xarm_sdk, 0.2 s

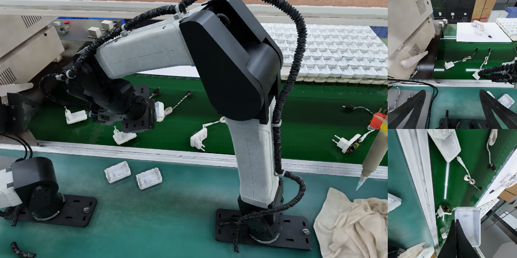R 209 33 118, 51 -22 -83, 86 15 48, 1. L 109 285 229, 84 1 -54, 1 -100 -1, 94. Camera -227 -126 554, 68 8 -73, 11 -99 -2
right.set_servo_cartesian([208.9, 33.1, 117.7, 149.9, 15.3, 91.5])
right.set_gripper_position(9)
left.set_servo_cartesian([109.0, 284.5, 229.4, -179.4, -57.7, 0.1])
left.set_gripper_position(850)

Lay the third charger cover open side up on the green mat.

right.set_servo_cartesian([178.5, 7.3, 114.7, 162.5, 7.0, 105.4])
right.set_gripper_position(0)
left.set_servo_cartesian([109.0, 284.7, 229.5, -179.4, -57.7, 0.1])
